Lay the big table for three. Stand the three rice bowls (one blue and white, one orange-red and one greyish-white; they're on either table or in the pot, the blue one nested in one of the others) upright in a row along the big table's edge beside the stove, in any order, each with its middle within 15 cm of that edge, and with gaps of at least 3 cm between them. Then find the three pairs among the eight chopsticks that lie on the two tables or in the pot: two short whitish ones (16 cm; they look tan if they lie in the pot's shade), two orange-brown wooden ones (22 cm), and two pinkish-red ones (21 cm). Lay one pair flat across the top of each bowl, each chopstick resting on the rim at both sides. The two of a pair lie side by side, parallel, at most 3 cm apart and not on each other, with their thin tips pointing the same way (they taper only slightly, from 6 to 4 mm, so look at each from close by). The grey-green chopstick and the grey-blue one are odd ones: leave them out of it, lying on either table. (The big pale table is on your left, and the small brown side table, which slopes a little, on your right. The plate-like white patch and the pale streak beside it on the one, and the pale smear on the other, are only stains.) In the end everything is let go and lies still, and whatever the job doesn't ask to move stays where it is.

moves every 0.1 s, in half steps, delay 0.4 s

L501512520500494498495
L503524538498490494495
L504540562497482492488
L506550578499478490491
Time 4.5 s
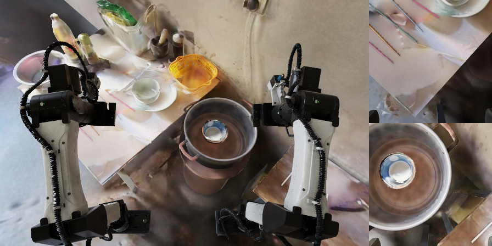C559 R570644341498588547600500504094 L435642341499587550600502499094

L505542570501478492495
L501536574503476492489
L502534578505474492489
L504542586505474492494
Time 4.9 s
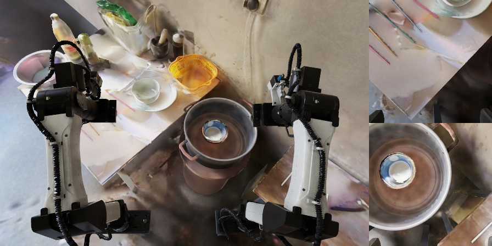C559 R570644341498588547600500504094 L436646346499588547600499503083

L503530564506480494500
L503530564504478494489
L503532568504476494489
L506540582503474492495
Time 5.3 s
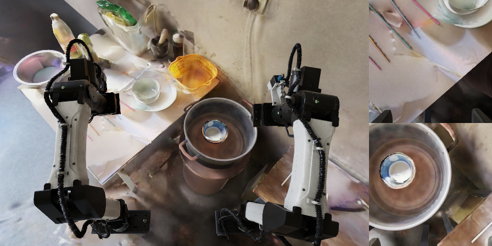C559 R570644341498588547600500504094 L436653355499589545599496511071

L505526566506480494500
L503516570510478495490
L503510576512476495489
L506520590512474495494
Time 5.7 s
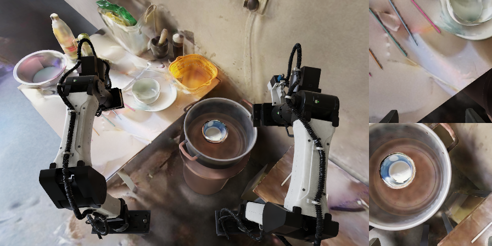C559 R570644341498588547600500504094 L437661365497590543597492523060

L505518570508480495500
L503522568508478495494
L503518574508476495494
L504524590510474495500
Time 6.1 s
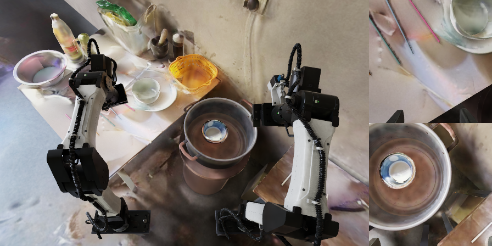C559 R570644341498588547600500504094 L438668374496591542594489532049

L505520570508480495500
L505526566506478496500
L505522570506476496500
L506524582508474495500
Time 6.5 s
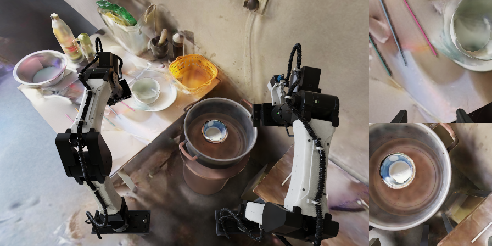C559 R570644341498588547600500504094 L438673382494591541591487540044

L507526564506480498500
L506526550504482498500
L503518546504482498500
L504512550506484498500
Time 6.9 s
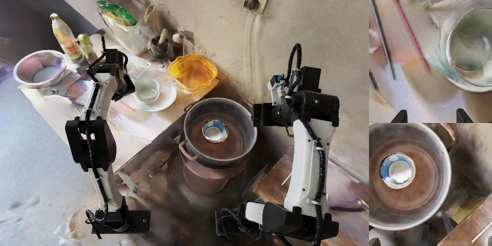C559 R570644341498588547600500504094 L439679392493591541586485549044

L503514542504486500500
L504516530500488500500
L504514524500490500500
L503514520500490500500
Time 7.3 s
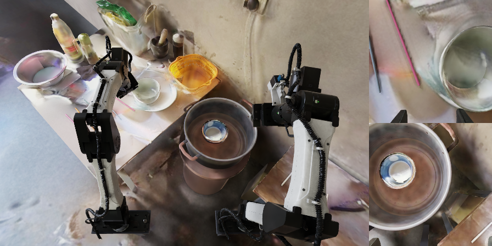C559 R570644341498588547600500504094 L440684401491591541581483556044

L503516514498492500500
L503516516498492500500
L505516518498492500500
L505512512496494500500
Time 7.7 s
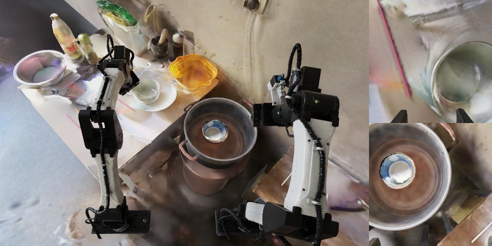C559 R570644341498588547600500504094 L440686407490590543578480560044

L504510504496496502500
L504510496494496502500
L503510492494496502500
L503510492494498502500
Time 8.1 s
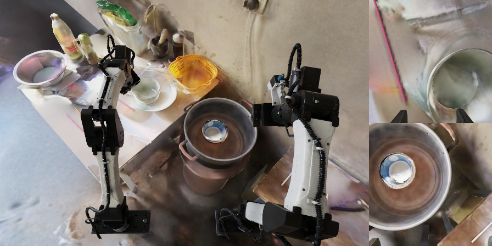C559 R570644341498588547600500504094 L440687410490589543576479562044

L503510492492498503500
L503510492494498502500
L503510492494498502500
L504510494494498502500
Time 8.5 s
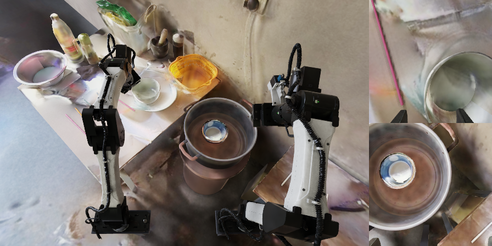C559 R570644341498588547600500504094 L440687411490589544575478562044

L504510494494498502500
L504510494494498502500
L504510494494498502500
L504510494494498502500
L502510494494498502500
L500508496
L498506496
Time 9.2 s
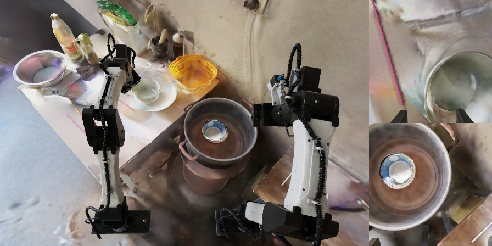C559 R570644341498588547600500504094 L440687411490589544575478562044

hold
hold
hold
L500514498
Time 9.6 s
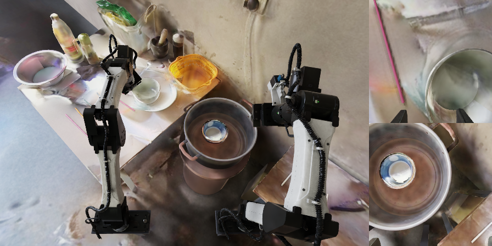C559 R570644341498588547600500504094 L441688410488590542575480563044

L502528496
L504542496
L504546498
L507534510508500499500
L505524520512500499500
L508518524514500499500
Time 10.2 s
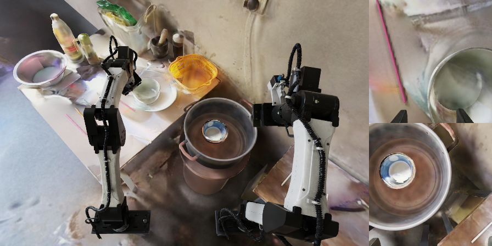C559 R570644341498588547600500504094 L441690410488591541575481564044

L506516524512500499500
L505518520510500499500
L503514516508500499500
L503520512506500500500
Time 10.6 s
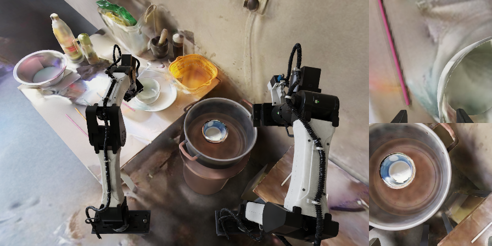C559 R570644341498588547600500504094 L441700407488592536575484565044

L503524510
L505530510
L505532510
L505530510
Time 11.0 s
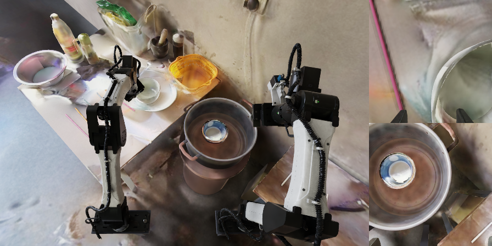C559 R570644341498588547600500504094 L442701409488591539575482564044

L503524508504500500460
L501518508504500500460
L500514506504500500480
L500512506
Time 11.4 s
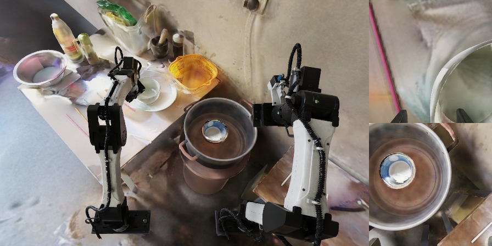C559 R570644341498588547600500504094 L442703410488591540575482564044

L500512506
L502512506
L500512506
L500512506
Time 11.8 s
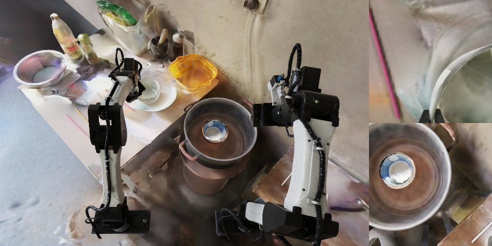C559 R570644341498588547600500504094 L442704410488591540575482564005

L500512506
L502512506
L502512506
L500510504
L502510502
L502510502
L502510502
L502510502
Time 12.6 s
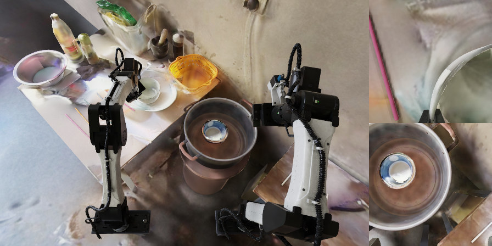C559 R570644341498588547600500504094 L443704410488591541575481564005

L500510502
L502510502
L502510500
L502510500
L502490498
L502470498
L502440496
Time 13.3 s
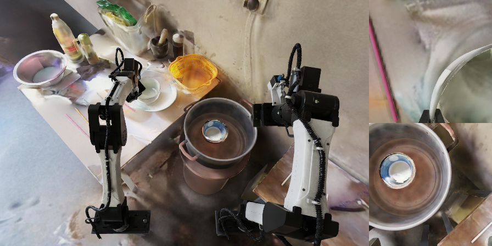C559 R570644341498588547600500504094 L443704411488590541574481564005

L502408496
L504374502
L508354501506502500497
L535388481506508500497
L559432458502514498497
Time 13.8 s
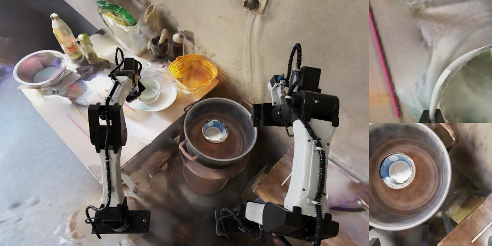C559 R570644341498588547600500504094 L442703410488591539574482564005

L562470447498516498497
L567464453506516498497
L562440471522516494497
L557426486531514492497
